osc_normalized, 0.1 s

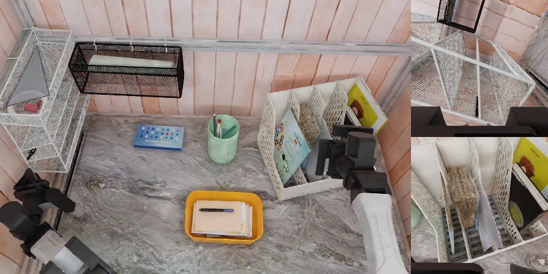R 342 -314 239, 76 -3 -65, -4 -100 0, 74. L 296 550 213, 100 6 -5, -3 -32 -95, 25. Camera -192 26 1134, 57 2 -82, 4 -100 0

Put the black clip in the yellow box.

[0.000, 0.000, 0.000, 0.000, 0.000, 0.000, -1.00, 0.037, 0.013, -0.015, 0.011, 0.025, 0.076, 0.33]
